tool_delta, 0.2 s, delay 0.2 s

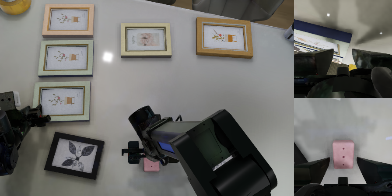R 49 825 125, -3 100 -2, -100 -3 -3, 62. L -307 824 268, 11 63 77, -96 25 -7, 37. Camera 846, 4 94 35, 100 -4 0

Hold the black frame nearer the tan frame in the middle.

R499497477500494498505 L484463469498514502529
